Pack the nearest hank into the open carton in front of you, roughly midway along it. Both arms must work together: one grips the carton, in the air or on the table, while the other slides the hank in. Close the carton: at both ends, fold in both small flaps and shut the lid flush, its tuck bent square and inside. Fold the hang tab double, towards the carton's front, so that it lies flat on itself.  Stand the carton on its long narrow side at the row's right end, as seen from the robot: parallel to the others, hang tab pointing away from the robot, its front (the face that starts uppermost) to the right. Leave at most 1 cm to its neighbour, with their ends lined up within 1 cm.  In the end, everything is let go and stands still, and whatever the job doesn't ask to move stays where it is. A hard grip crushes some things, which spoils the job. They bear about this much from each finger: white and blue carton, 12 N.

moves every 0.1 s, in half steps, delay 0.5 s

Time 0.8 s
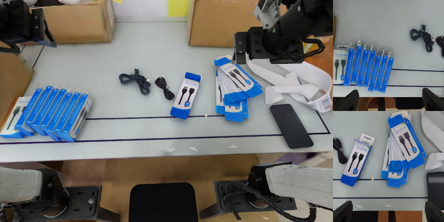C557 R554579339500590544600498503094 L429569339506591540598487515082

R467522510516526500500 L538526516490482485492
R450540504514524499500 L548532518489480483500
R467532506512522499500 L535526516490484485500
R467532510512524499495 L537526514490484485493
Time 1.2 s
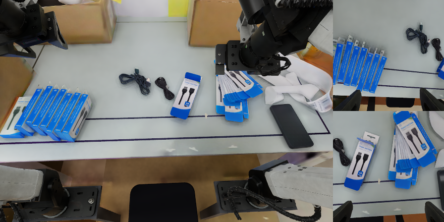C557 R546585338503588546600498497094 L434573341509593536596482523076

R463532511513526500495 L542526515491482482493
R448544508512524499500 L555532518488482479500
R464534506509520498500 L544528514489486483500
R468532508512522499500 L542526515491486482494
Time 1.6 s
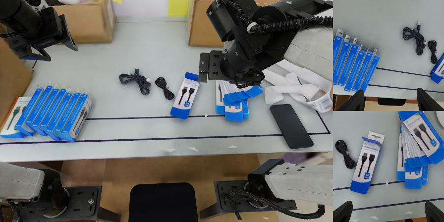C557 R537592337507587549599498490093 L439577344512594533592478532067

R462534507514524499500 L545526515489484480494
R450548504513524497500 L555532515488482479500
R464536503510520497500 L544528511489486483500
R472538507512522499500 L546530512488486482493
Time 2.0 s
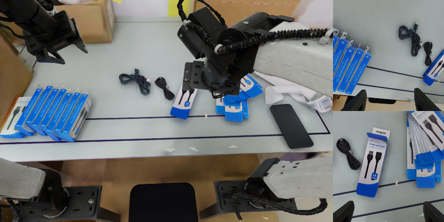C557 R529599337510587549599498485090 L445581346515594530589474538062

R475538510512522499500 L548528516488484479493
R468550508512518496500 L554532516488484479500
R477538506509514495500 L544526511489488483500
R493532511510512497500 L539520507490488485493
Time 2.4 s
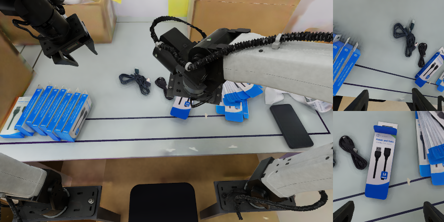C557 R521606336513585550597498477090 L451585348520594527583469546055

R507526515510510497500 L535518508490490485493
R511532514508508494500 L535520506489490486500
R513530513507506492500 L532522505490492487500
R511524514507504492500 L528518500491494489500
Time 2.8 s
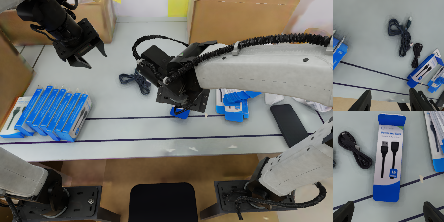C557 R515614336516585551596499471090 L456589351526593525577465552048

R513518513508504494500 L526514500493496491500
R513518513507504492500 L524514499491496492500
R516518513507504492500 L524516499491496492500
R517518512504504492500 L523516500491496492500
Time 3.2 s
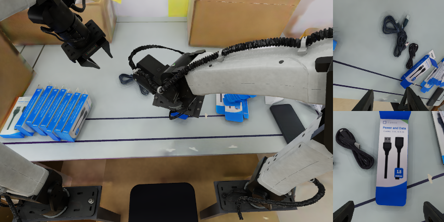C557 R514618337516584551595500469090 L459591352529593524574463556043

R519514511504504492500 L522512498492496493500
R519508511504504492500 L518512496493498495500
R517506509503504490500 L515510496493500495500
R518504506503504490500 L512510496493500495500
